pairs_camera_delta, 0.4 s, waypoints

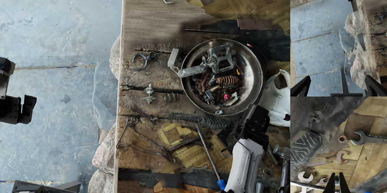R 281 153 1014, 6 19 98, 63 75 -19, 9. L -331 2 777, 8 -26 96, 98 21 -3, 94. Camera 1068, 0 -21 -98

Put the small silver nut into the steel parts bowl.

R: position x=+1 y=-7 z=-12 rotation rx=+1.6 ry=+0.6 rz=+0.4 grip=-9 | L: position x=+0 y=+0 z=+0 grip=+1
